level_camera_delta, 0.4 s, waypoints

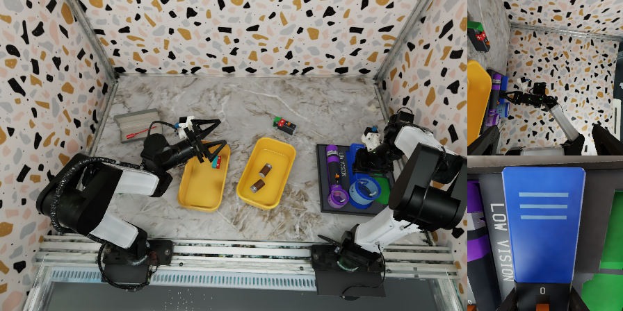R 405 791 399, -9 99 13, 99 11 -10, 44. L -55 634 441, 88 -6 48, -13 -99 10, 89. Camera 842, -2 87 50, 100 2 0

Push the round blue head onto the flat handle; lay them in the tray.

R494515493498499487486 L500500500500500500501
